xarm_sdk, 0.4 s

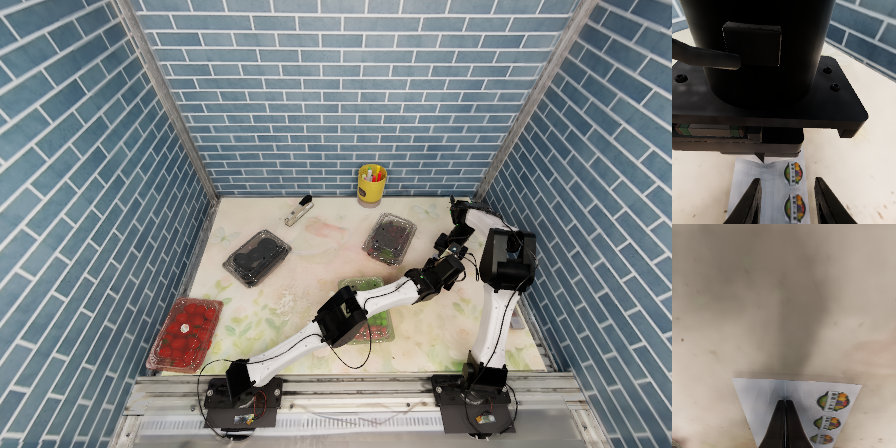R 408 -330 15, -8 18 -98, -63 -77 -9, 0. L 359 -317 57, 66 -55 -51, -63 -78 2, 36. Camera -123 68 874, 63 -2 -77, -1 -100 1
right.set_servo_cartesian([408.3, -329.5, 15.1, -174.8, 9.9, -38.5])
right.set_gripper_position(0)
left.set_servo_cartesian([358.6, -317.1, 56.6, 178.2, -59.0, -37.5])
left.set_gripper_position(329)

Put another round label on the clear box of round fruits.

right.set_servo_cartesian([410.8, -326.0, 6.0, -174.2, 9.3, -37.8])
left.set_servo_cartesian([350.9, -317.8, 37.4, 180.6, -57.4, -40.5])
left.set_gripper_position(339)
